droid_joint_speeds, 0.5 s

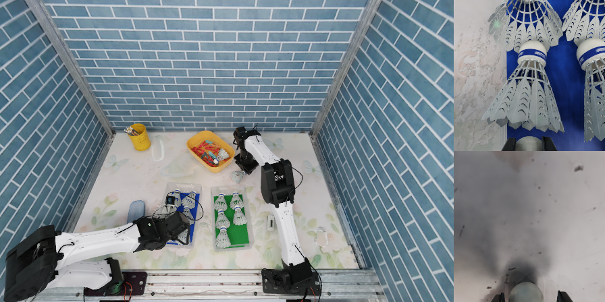R joints 18 142 126 -72 5 67, 467 -173 28, 4 -6 -100, -77 -64 1, 39. L joints -59 75 34 -33 -34 -45, 202 150 55, 61 8 -79, -10 -98 -18, 18. Camera -121 -67 881, 64 -1 -77, 0 -100 1

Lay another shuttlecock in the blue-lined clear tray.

[0.00, 0.00, 0.00, -0.01, 0.00, 0.00, 0.70, 0.00, -0.01, -0.01, 0.01, 0.00, 0.01, 0.81]
